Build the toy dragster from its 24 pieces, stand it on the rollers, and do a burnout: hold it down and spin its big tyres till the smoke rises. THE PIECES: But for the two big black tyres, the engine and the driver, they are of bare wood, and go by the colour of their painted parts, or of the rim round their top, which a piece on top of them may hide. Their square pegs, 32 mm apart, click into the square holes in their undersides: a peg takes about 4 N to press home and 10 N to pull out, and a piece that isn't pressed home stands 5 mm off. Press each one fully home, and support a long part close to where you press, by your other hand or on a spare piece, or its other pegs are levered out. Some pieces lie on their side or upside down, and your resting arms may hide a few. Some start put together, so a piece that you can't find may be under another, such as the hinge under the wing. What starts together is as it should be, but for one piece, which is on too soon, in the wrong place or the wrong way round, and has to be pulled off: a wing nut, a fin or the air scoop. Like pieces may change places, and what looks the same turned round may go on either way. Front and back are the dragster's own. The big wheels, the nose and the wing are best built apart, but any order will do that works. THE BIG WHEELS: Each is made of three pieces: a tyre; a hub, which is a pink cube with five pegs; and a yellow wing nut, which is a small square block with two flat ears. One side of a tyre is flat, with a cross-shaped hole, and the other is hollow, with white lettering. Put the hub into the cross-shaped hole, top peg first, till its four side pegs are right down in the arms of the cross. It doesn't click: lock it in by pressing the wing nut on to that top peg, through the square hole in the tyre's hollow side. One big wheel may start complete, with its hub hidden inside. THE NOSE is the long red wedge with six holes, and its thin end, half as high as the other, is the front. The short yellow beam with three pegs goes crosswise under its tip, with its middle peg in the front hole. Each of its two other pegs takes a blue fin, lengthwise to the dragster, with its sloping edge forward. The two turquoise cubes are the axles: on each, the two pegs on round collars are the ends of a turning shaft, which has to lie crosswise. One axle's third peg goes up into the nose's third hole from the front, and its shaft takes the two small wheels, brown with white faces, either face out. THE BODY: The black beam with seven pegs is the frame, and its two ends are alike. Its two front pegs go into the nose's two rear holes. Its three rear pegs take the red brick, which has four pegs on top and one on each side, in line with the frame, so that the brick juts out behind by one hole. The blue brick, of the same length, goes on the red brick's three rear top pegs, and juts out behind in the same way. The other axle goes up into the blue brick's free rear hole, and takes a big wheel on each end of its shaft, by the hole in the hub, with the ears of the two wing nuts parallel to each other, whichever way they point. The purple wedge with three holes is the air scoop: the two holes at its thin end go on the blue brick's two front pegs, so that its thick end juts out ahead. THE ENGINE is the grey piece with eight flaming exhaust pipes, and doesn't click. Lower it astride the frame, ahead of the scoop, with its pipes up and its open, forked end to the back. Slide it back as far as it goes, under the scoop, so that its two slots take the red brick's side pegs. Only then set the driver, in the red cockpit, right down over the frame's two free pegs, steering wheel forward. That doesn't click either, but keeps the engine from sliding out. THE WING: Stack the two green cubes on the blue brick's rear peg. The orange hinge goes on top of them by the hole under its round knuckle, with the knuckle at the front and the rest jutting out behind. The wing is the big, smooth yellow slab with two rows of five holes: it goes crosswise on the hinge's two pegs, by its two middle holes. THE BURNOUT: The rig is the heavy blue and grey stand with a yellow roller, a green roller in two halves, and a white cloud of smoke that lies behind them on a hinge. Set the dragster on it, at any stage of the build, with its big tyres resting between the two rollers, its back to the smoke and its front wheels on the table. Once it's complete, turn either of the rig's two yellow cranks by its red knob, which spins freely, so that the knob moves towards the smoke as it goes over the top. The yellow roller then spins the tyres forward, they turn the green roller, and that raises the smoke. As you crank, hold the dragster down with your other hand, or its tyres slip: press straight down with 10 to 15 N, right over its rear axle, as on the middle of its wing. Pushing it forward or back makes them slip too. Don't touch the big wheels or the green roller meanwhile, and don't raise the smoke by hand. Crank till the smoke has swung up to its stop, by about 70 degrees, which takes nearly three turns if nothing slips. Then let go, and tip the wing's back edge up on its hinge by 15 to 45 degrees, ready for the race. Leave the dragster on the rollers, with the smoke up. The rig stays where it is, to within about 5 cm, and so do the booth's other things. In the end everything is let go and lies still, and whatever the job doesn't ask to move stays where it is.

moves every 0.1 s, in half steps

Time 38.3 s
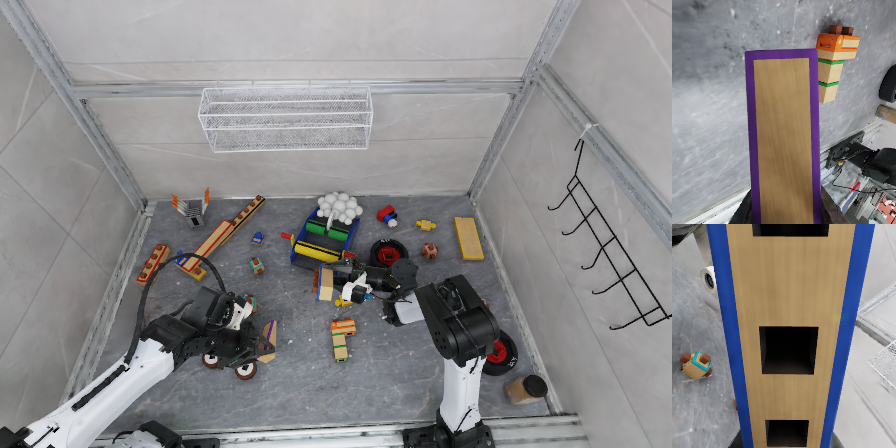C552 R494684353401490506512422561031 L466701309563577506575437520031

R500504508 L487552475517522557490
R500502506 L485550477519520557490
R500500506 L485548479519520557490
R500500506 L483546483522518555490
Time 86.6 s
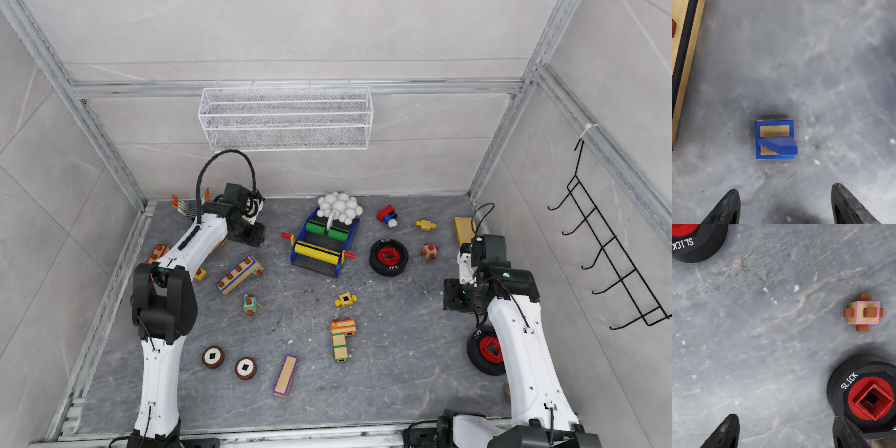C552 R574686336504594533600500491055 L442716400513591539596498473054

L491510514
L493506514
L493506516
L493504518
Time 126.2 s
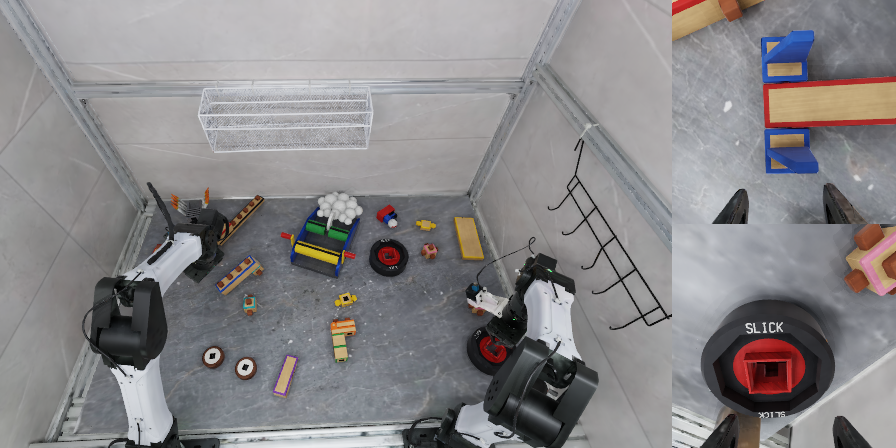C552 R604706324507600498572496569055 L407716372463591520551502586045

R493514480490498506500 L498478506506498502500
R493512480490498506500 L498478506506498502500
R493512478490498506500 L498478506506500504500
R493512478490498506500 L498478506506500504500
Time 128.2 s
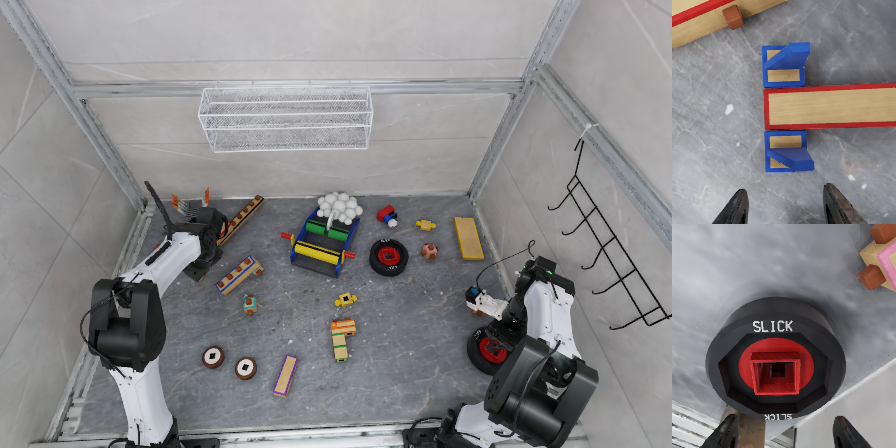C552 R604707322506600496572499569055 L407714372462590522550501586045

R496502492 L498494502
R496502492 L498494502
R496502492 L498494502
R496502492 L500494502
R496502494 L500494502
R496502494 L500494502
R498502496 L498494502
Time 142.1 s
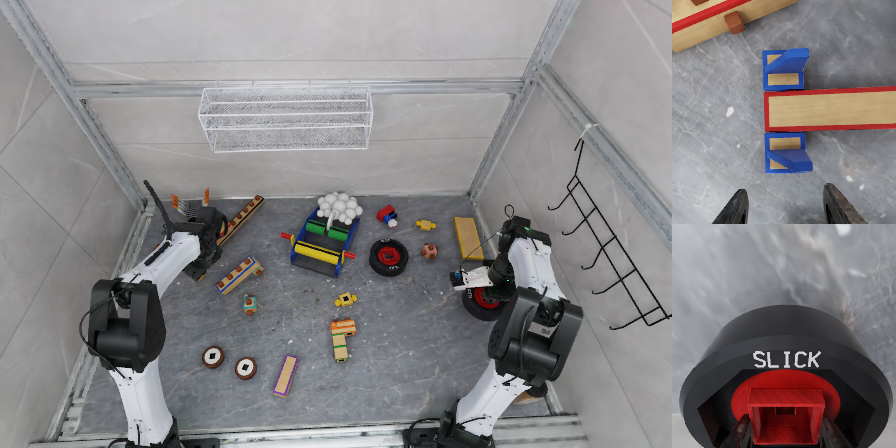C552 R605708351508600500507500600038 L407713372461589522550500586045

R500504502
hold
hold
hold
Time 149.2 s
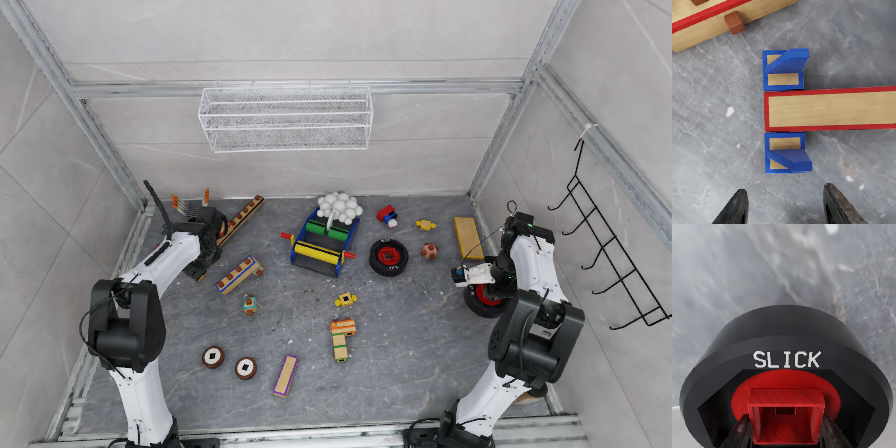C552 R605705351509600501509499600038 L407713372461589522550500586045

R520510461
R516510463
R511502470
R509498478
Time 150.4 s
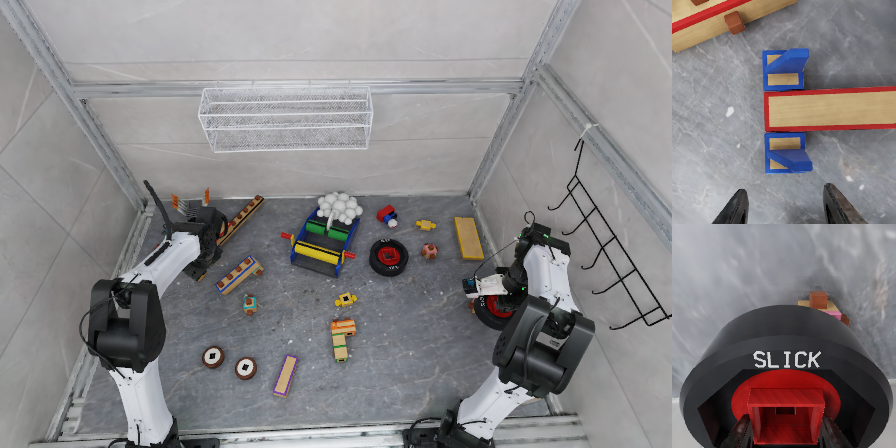C552 R610706344508600498509501600038 L407713372461589522550500586045

R498502492
R498502492
R498502492
R498502492
R498500494
hold
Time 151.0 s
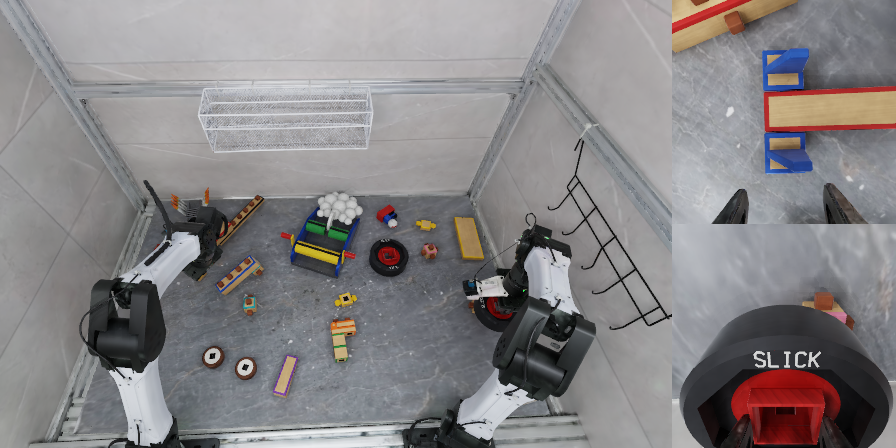C552 R610706343507600499509501600038 L407713372461589522550500586045

hold
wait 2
R487502513498502500490
R475502527498504500490
R472500537
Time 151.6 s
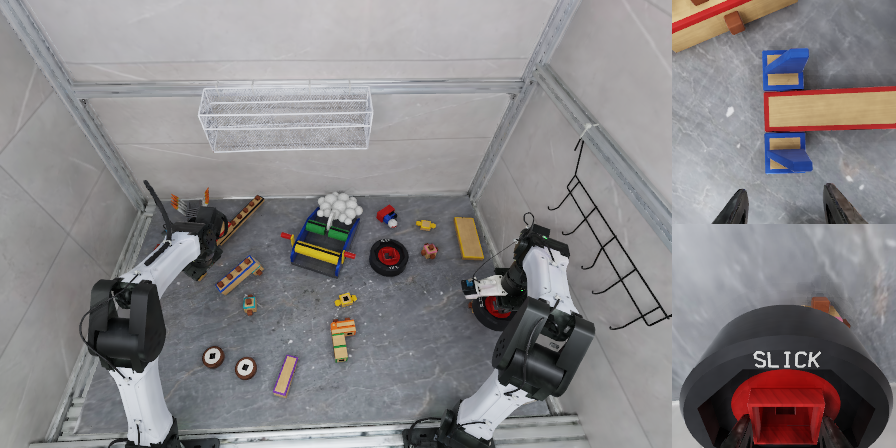C552 R608705344507600499508500600038 L407713372461589522550500586045

R472500541498502500490
R482504537
R487508531496502500490
R491508522
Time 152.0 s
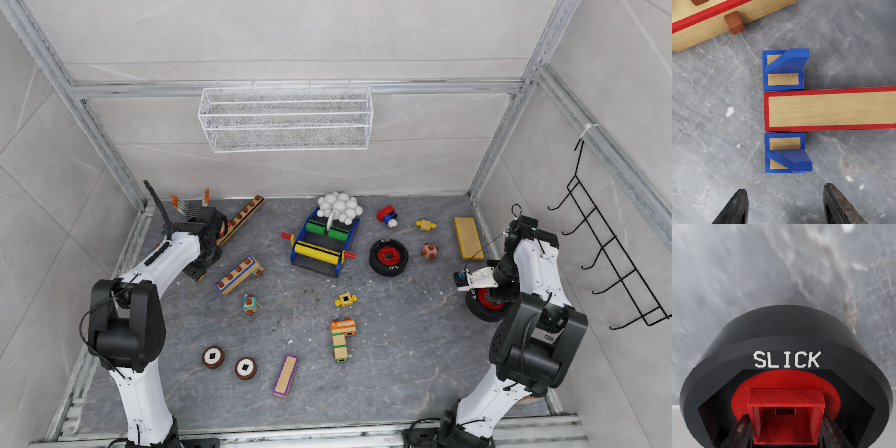C552 R605705349508600501507499600038 L407713372461589522550500586045

R493512516
R495516512
R498522510
R498528510
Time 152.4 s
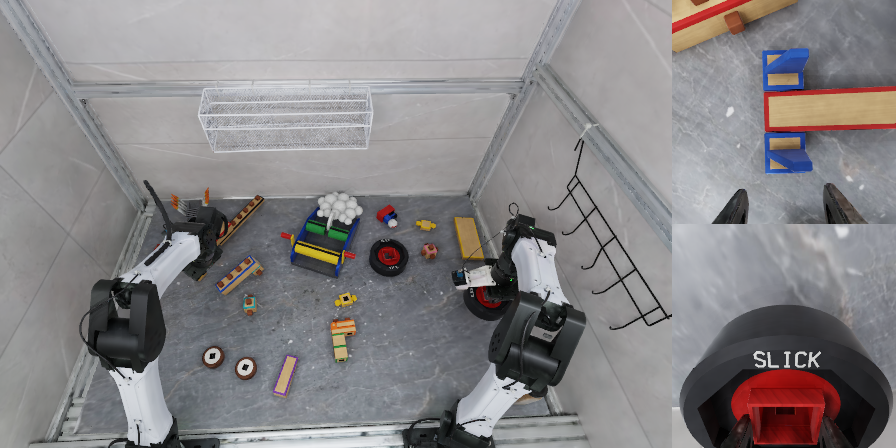C552 R605705350508600501507499600038 L407713372461589522550500586045

R500530510
R498532506
R498534504494504502490
R498532502494504502490
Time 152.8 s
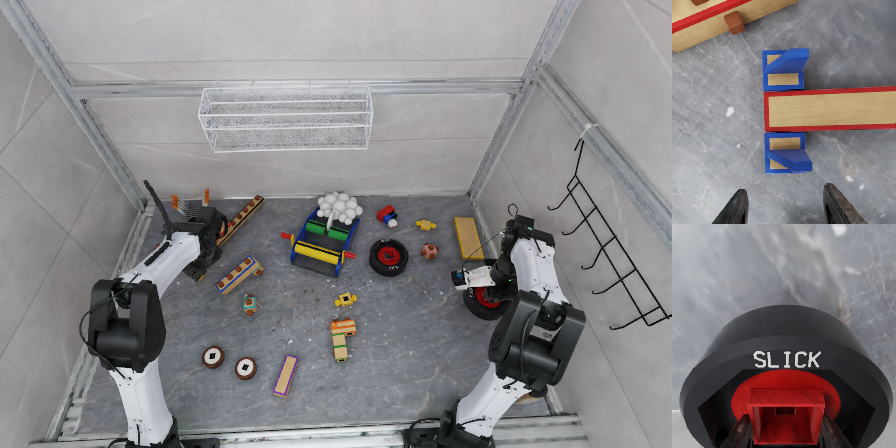C552 R605706350508600502507498600038 L407713372461589522550500586045

R498528504494504502490
R496526502494502502490
R496524502494502502490
R496524502494502502490
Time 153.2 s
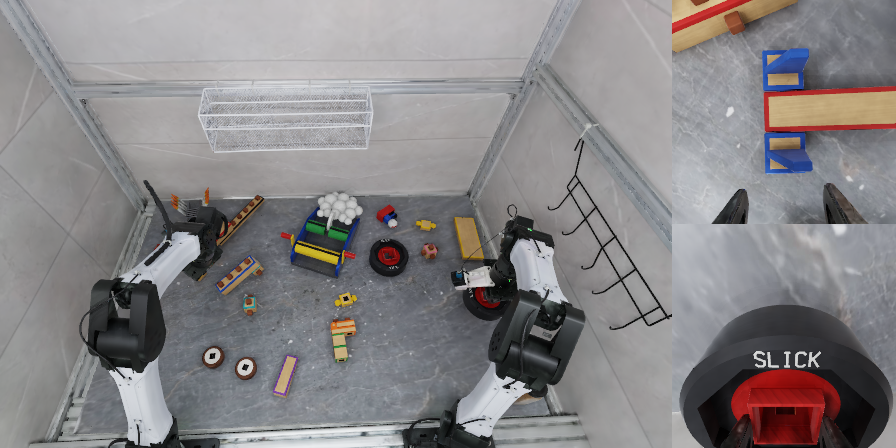C552 R605707351508600502507498600038 L407713372461589522550500586045

R496522502494502502490
R496522502494502502490
R496522502494502502490
R496522502494502502490
R496522502494502502490
R496520500494502502490
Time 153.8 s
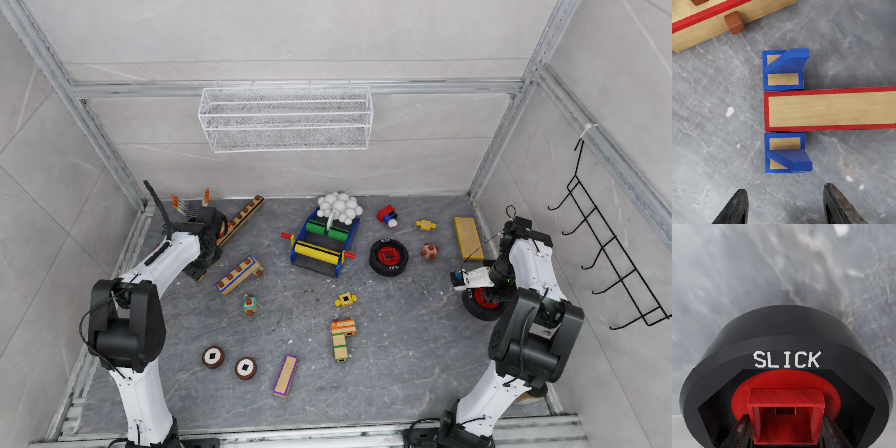C552 R605709351507600500507499600038 L407713372461589522550500586045

R498512500
R500504500
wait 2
R500504500
R500506500
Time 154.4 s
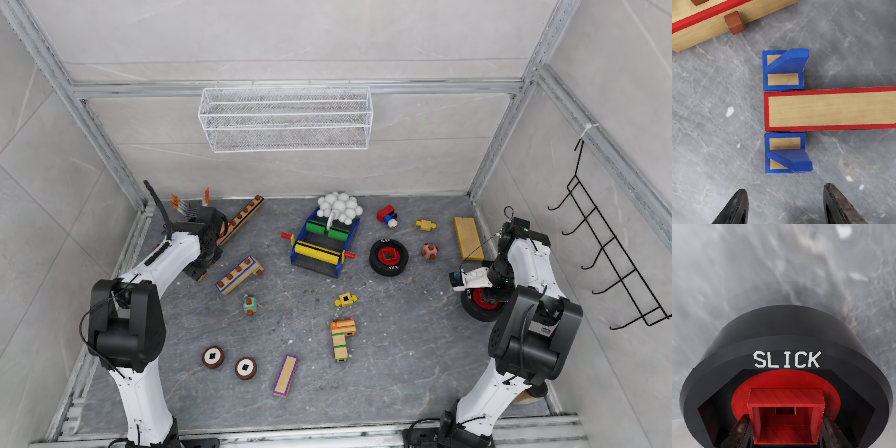C552 R604710351507600499508500600038 L407713372461589522550500586045

R500508500
R500510498
R500512498
R500512500
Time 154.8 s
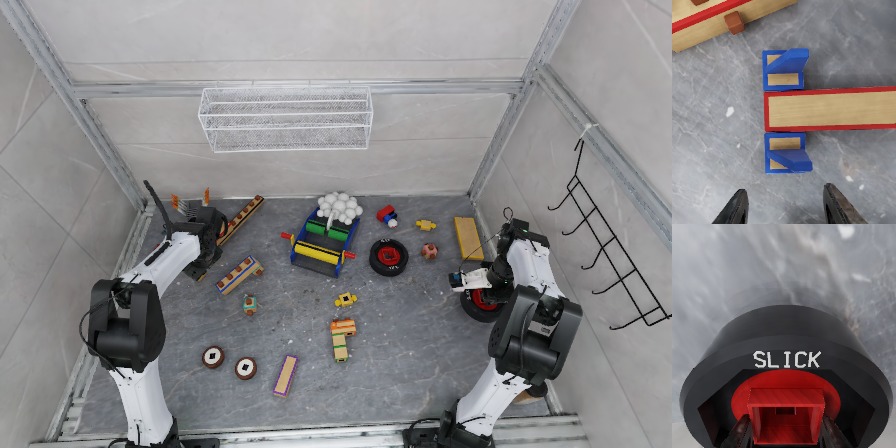C552 R604711351507600499508500600038 L407713372461589522550500586045

R500514500
R500514500
R500518500
R500522500
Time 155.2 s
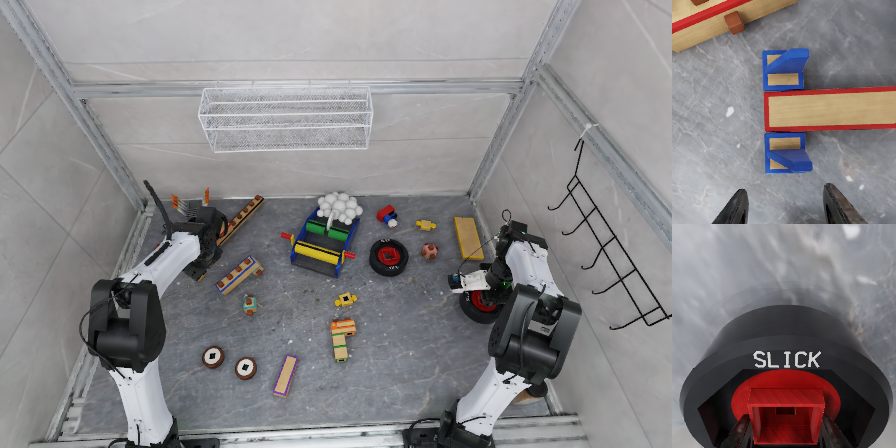C552 R604713351507600499508500600038 L407713372461589522550500586045

R500524500
R500524502
R502518504
R502516504
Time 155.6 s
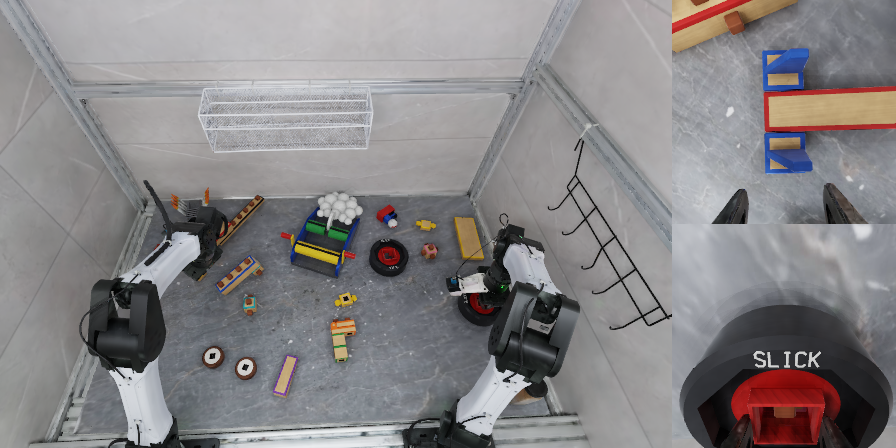C552 R604716350507600499508501600038 L407713372461589522550500586045

R502516502
R502514500
R500514500
R500514500
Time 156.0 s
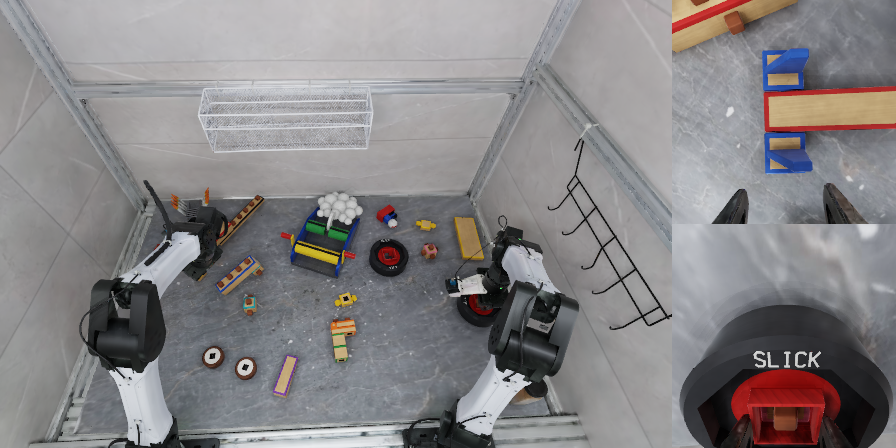C552 R604718350507600499508500600038 L407713372461589522550500586045

R500510500
R500506500
R500506500
R500506500
R500506500
R500506500
R500506500
R500506500
R500506500
R500504500
R500504500
R500504500
R500504500
R500504500500500500515
R500504500500500500515
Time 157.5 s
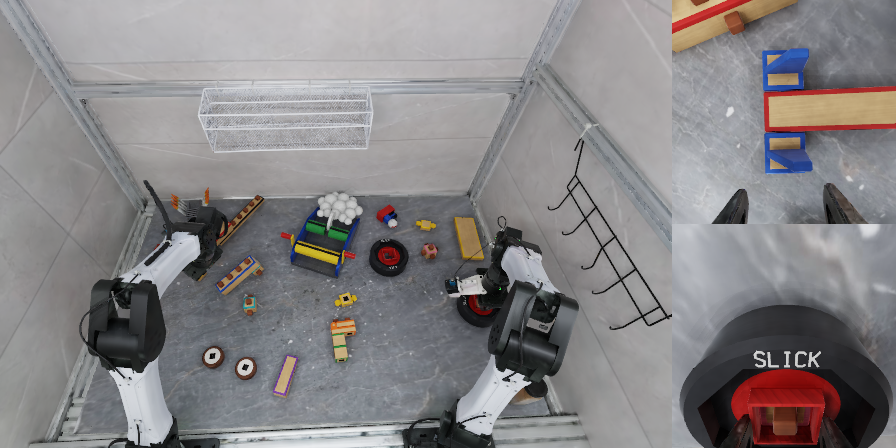C552 R604719351507600499508500600045 L407713372461589522550500586045

R500504500500500500514
hold
R500494498
R500494500
R500494498
R500494498
R494464492498500502500
R491432486496500502500
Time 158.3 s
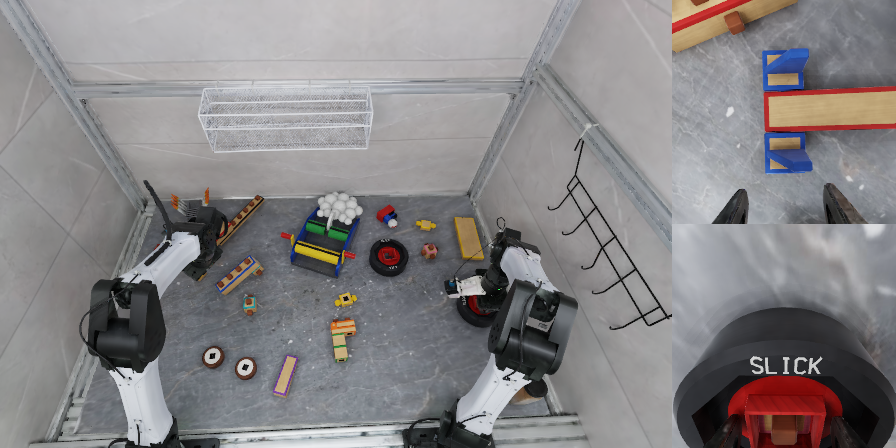C552 R604720350507600498508501600052 L407713372461589522550500586045

R482410489498506502500
R476392499502510500500
R469410511508516498500
R465430516512522499500
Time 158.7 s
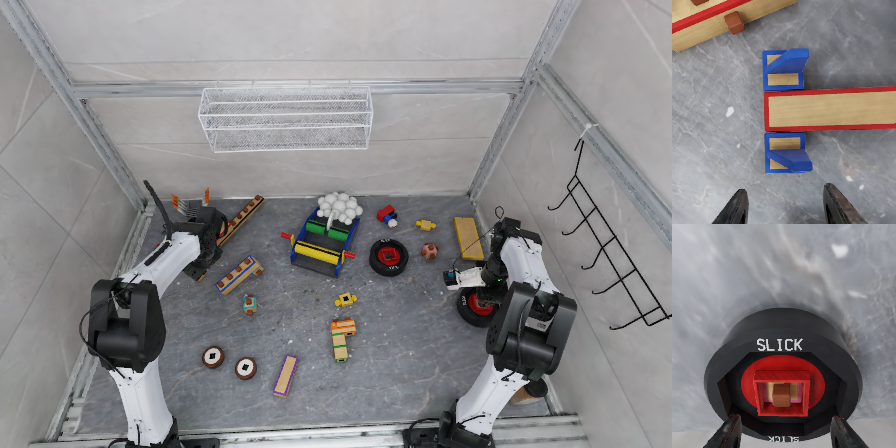C552 R601712352506600497511502599052 L407713372461589522550500586045

R465448520514526499500
R469454529518528499500
R458456542522538499500
R446460554526546501500
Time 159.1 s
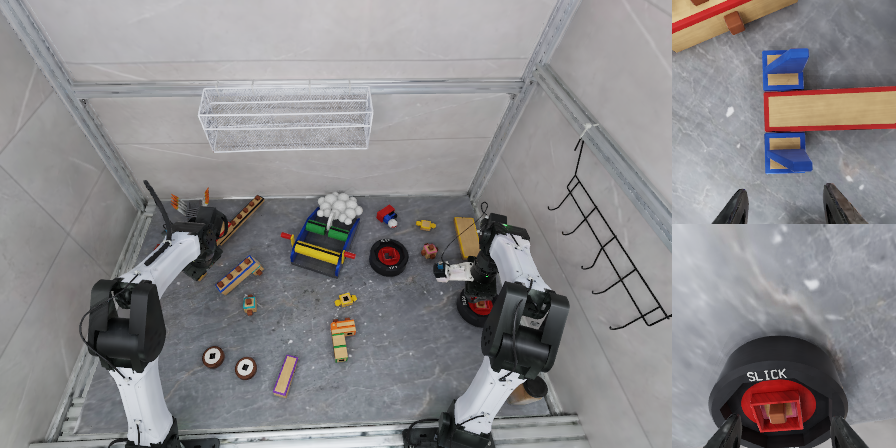C552 R594711355507600499524499597052 L407713372461589522550500586045

R435460561526552503500
R433464563526556505500
R433464563526558507500
R433470559524560509500
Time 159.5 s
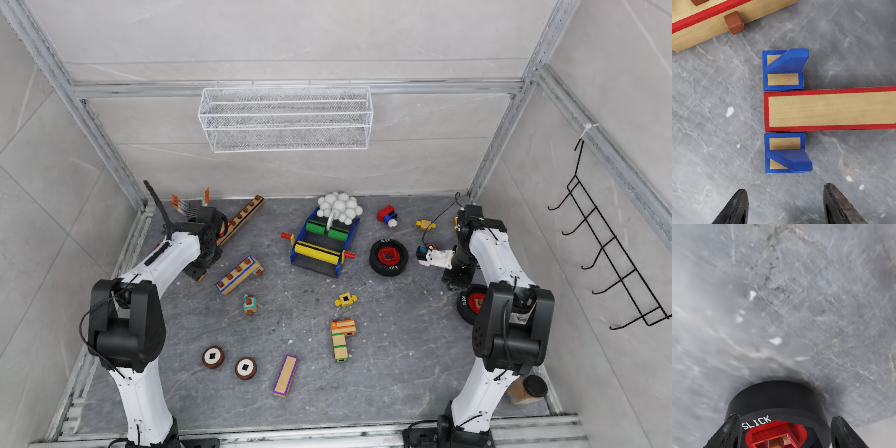C552 R582710362507600506546492589052 L407713372461589522550500586045

R431472559522560511505
R431470559521562513505
R431466561523562515500
R431466561523562515500
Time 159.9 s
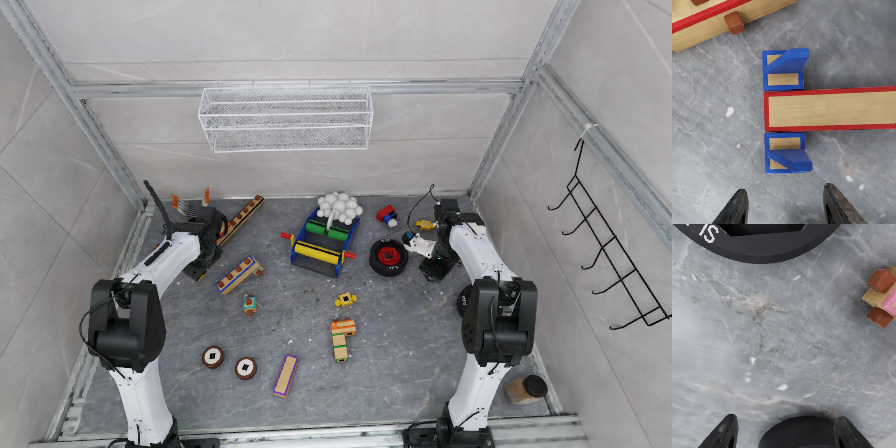C552 R571710369506599510568489573056 L407713372461589522550500586045

R431466561521560517500
R429466563521560519500
R429466563521558521500
R429464561521558521500
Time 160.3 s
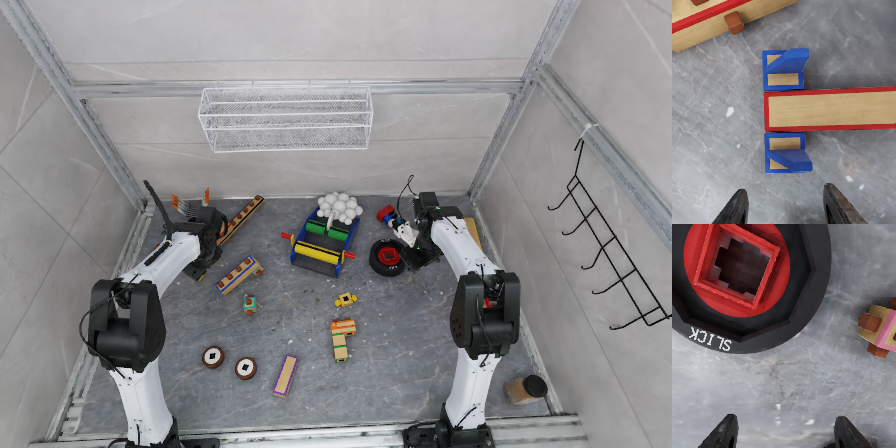C552 R560710376503599515585490552056 L407713372461589522550500586045

R431464559519556521500
R435466555519554521500
R456466544515540517500
R466468537513536517500
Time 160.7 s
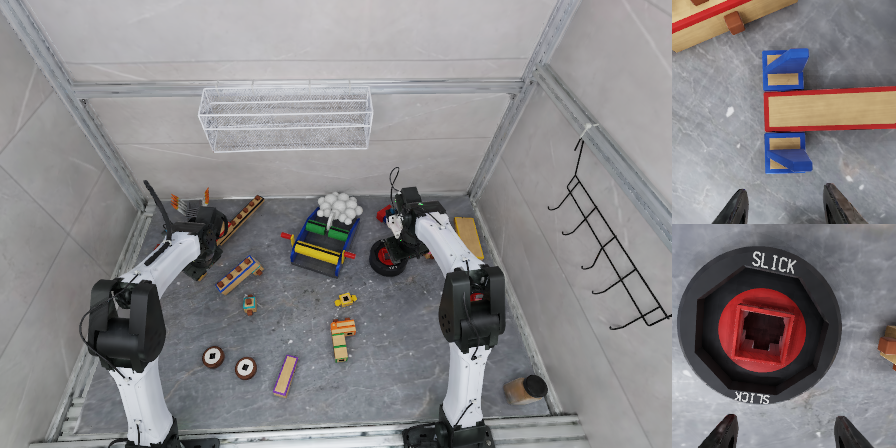C552 R550710381501598518595494532056 L407713372461589522550500586045

R468466537513532515500
R477466531513524513500
R473470531512520511500
R475474531512516511500
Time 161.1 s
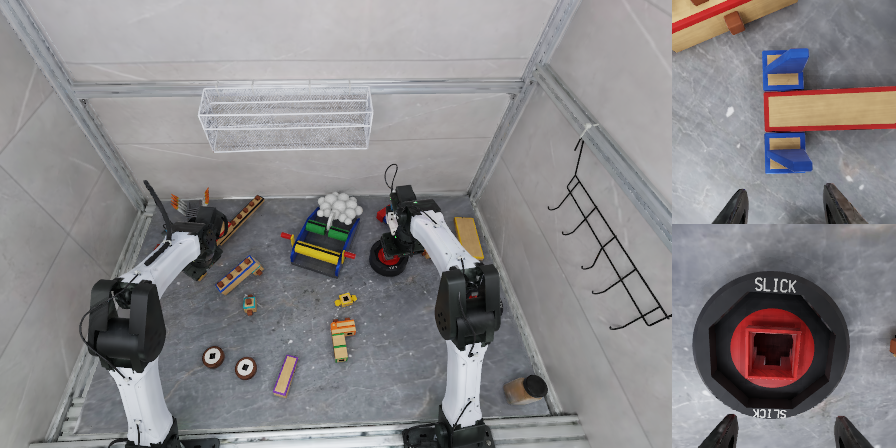C552 R547710383499598519598497520056 L407713372461589522550500586045

R481474531512514509500
R487478525512508507500
R491478526514506507500
R493480528514504505500
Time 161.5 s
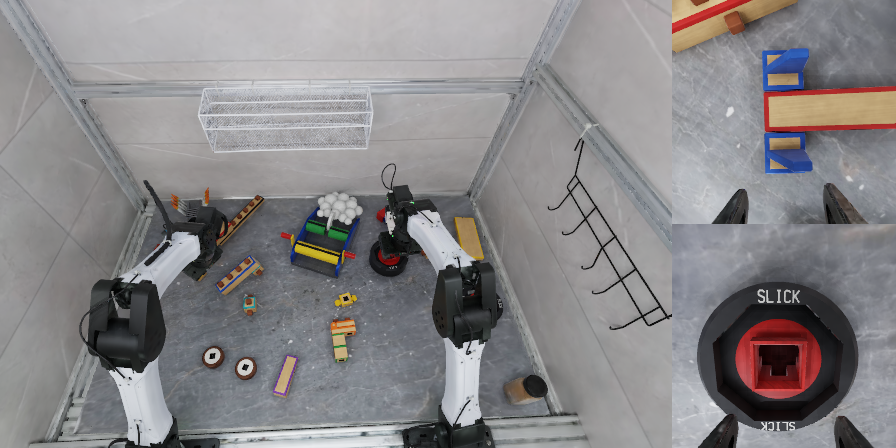C552 R546711384499598520599498516056 L407713372461589522550500586045

R493482526512502505500
R493488522510500504500
R493492522510500504500
R493488520510500504500
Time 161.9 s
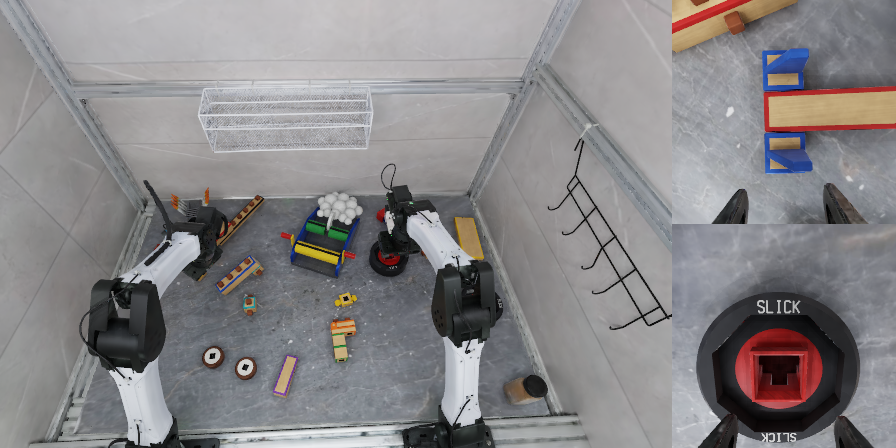C552 R545712386499598521599498516056 L407713372461589522550500586045

R495486518510500504500
R495484514508500504500
R495484512508500502500
R495484512508500502500
R497484512508500502500
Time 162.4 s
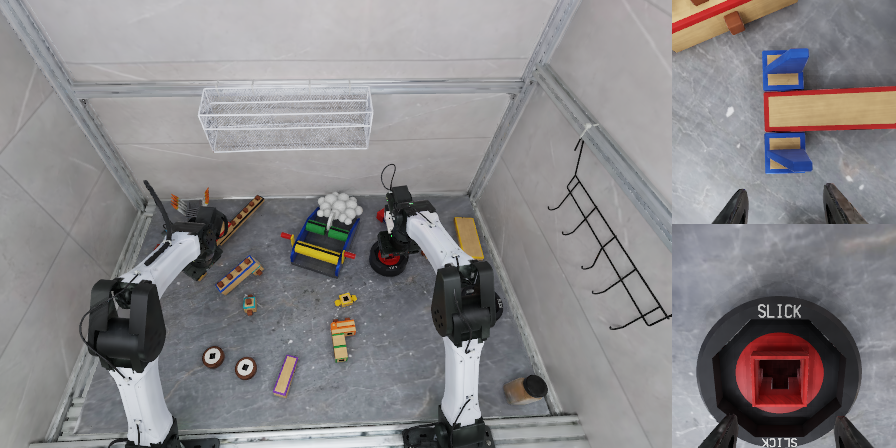C552 R545713386498598521599498516056 L407713372461589522550500586045

R495482512508500502500
R495480514508500502500
R495480514508500502500
R495480514508500502500
R495480514508500502500
R495480514508500502500
R495480514508500502500
R497480512508500502500
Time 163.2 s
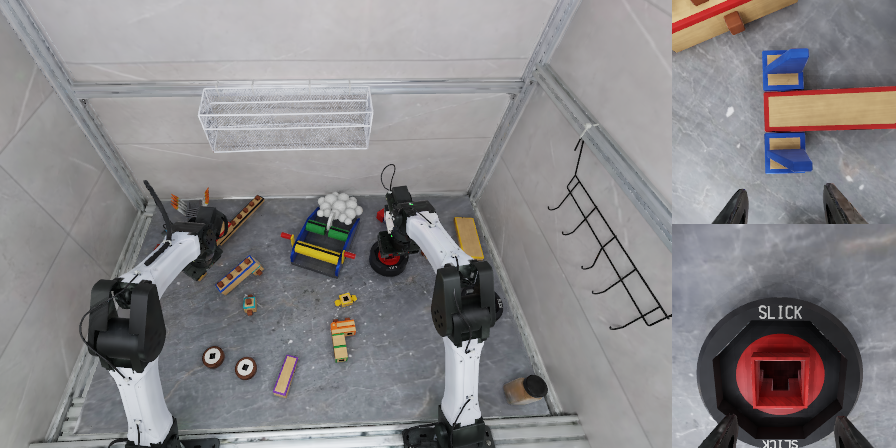C552 R545713386498598522599498516056 L407713372461589522550500586045

R497482512506500502500
R498482510506500502500
R498482508
R498484506
